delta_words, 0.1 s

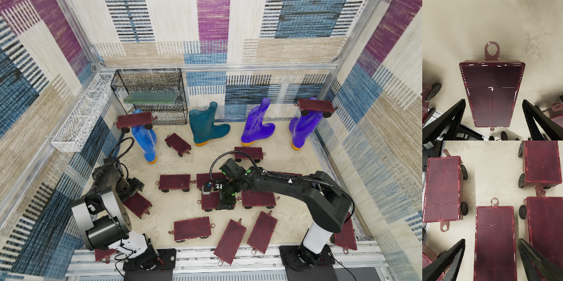R 12 809 329, -57 82 -6, -9 1 100, 86. L -371 823 337, 1 100 1, 57 -1 82, 92. Camera 879, -1 78 63, 100 2 0

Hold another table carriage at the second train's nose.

R left 4 down 17 away 4 tipaway 1 tipleft 1 close 1 L right 1 down 14 near 1 cw 1 open 1
